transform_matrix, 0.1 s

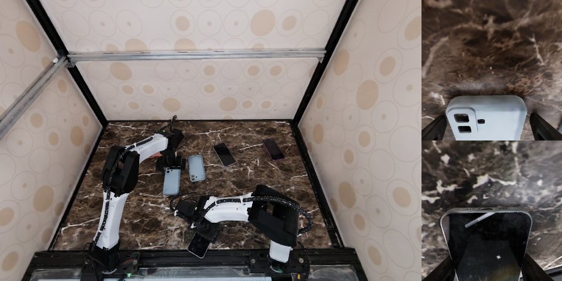R 106 -38 13, 0 0 -100, -48 -88 0, 71. L 391 125 14, -5 1 -100, 1 -100 -1, 94. Camera -133 -62 885, 64 0 -77, -1 -100 0
right matrix: 0.879 -0.477 -0.001 0.106 -0.477 -0.879 0.001 -0.038 -0.002 0.000 -1.000 0.013; gripper: 0.071
left matrix: 0.999 0.012 -0.051 0.391 0.013 -1.000 0.010 0.125 -0.051 -0.011 -0.999 0.014; gripper: 0.094

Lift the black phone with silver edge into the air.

right matrix: 0.877 -0.481 -0.015 0.104 -0.481 -0.876 -0.025 -0.044 -0.001 0.029 -1.000 0.011; gripper: 0.059
left matrix: 0.999 0.012 -0.052 0.391 0.013 -1.000 0.010 0.125 -0.052 -0.011 -0.999 0.018; gripper: 0.095
